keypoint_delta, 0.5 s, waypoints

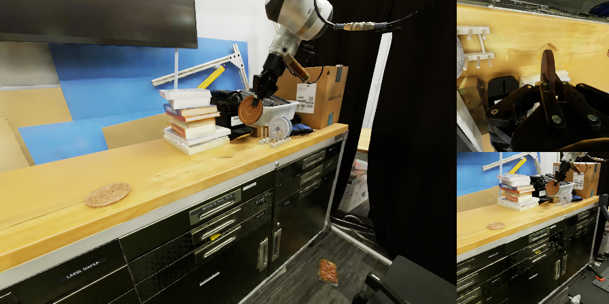R 101 92 687, -45 89 -3, -67 -36 -65, 13. Camera 626, -2 38 92, 100 4 0

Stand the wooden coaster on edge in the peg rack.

R559493545571511528584533544
